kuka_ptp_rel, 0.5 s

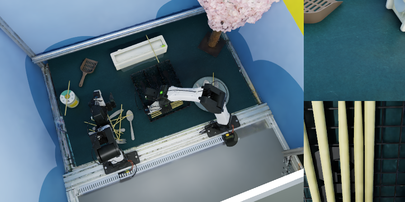R joints 53 114 79 -56 1 -40, 215 -19 24, 0 -1 -100, 100 6 0, 15. L joints 5 90 20 47 16 0, 380 291 72, 90 -20 -39, -17 -98 9, 93. Camera -124 168 1364, 28 -10 -95, -33 -94 0

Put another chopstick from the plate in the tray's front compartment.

R: PTP_REL {A1 -4.98, A2 -9.29, A3 5.52, A4 -14.69, A5 -0.21, A6 13.02}
R: GRIP(15.1)
